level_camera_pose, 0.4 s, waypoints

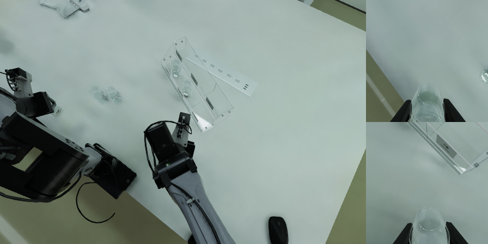R -13 613 125, 8 89 45, 97 3 -24, 44. L -468 587 254, -13 89 44, 95 -1 31, 43. Camera 698, 0 95 31, 100 0 0
R497653281508589545597503476044 L383647313487589544595499531043

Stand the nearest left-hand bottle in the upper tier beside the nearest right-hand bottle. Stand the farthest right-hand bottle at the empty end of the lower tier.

R515638300532587537564509423030 L418622326501586551600503494030
